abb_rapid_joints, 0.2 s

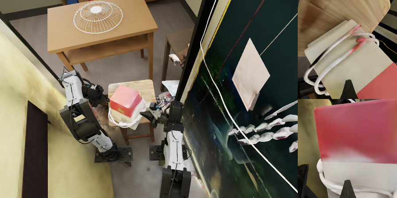R joints -9 42 13 -12 -76 -34, 177 -14 153, 34 93 -15, 93 -35 -9, 0. L joints 26 96 78 -88 37 -6, 259 163 161, 6 -65 -76, 59 -59 55, 0. Camera -133 -47 913, 46 -1 -89, -3 -100 -1
T_ROB_R: MoveAbsJ [-9.3,41.5,12.6,-11.6,-76.3,-34.2], vmax, fine, tool0;
T_ROB_R: g_MoveTo 0.0;
T_ROB_L: MoveAbsJ [26.3,96.0,77.5,-88.4,37.5,-5.7], vmax, fine, tool0;
T_ROB_L: g_MoveTo 0.0;

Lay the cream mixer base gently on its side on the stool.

T_ROB_R: MoveAbsJ [-5.5,51.4,12.3,-0.3,-77.6,-33.1], vmax, fine, tool0;
T_ROB_L: MoveAbsJ [25.6,93.9,70.5,-86.2,43.5,-4.9], vmax, fine, tool0;
